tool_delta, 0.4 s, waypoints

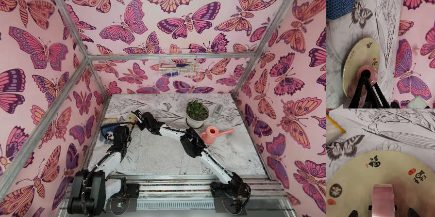R -199 857 570, -68 47 56, 63 0 78, 45. L -259 777 461, -15 46 88, -8 -89 45, 17. Camera 895, -1 78 63, 100 1 0

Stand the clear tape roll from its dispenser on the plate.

R564500430500503500501 L500500500500500500501
